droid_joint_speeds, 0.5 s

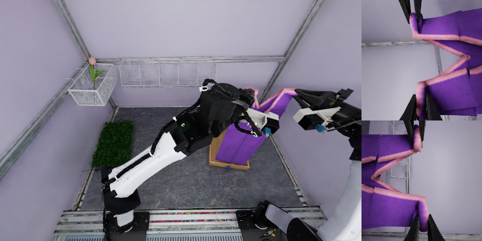R joints -33 66 102 -45 -67 -96, 267 -294 523, 83 55 -5, 7 -2 100, 12. L joints -65 108 132 -25 -17 93, 279 -159 515, 67 -74 -2, 1 4 -100, 11. Camera -51 57 790, 64 -1 -77, -2 -100 0

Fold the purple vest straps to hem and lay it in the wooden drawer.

[0.16, 0.02, -0.43, 0.32, 0.18, -0.01, 1.00, 0.16, -0.04, -0.50, 0.43, 0.17, -0.02, 1.00]
